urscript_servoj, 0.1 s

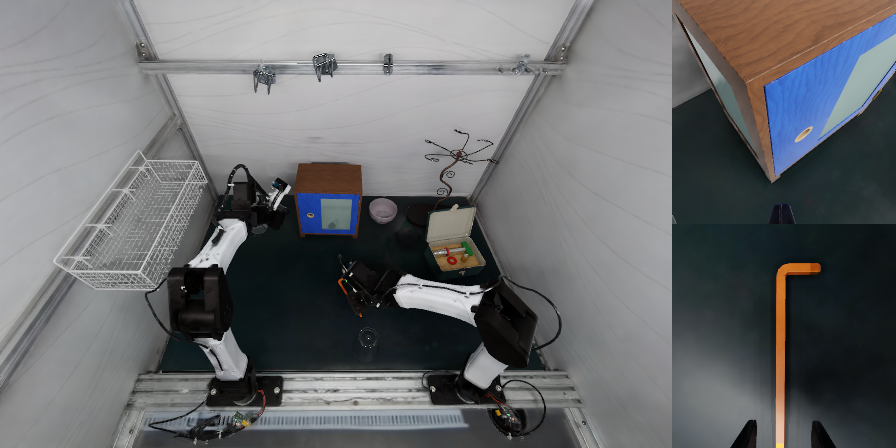R joints 54 98 62 -32 8 22, 244 -14 61, 34 22 -92, 50 -86 -2, 31. L joints -1 102 82 -23 31 25, 486 217 209, 63 -53 -56, -64 -77 0, 0. Camera -130 65 883, 64 -1 -77, -1 -100 1
servoj([0.9351, 1.7033, 1.0774, -0.5651, 0.1392, 0.3868]) # right
rq_move(172) # right
servoj([-0.0111, 1.7729, 1.4390, -0.3980, 0.5478, 0.4413]) # left
rq_move(255) # left

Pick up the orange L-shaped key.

servoj([0.9442, 1.7263, 1.0768, -0.5604, 0.1533, 0.3955]) # right
rq_move(174) # right
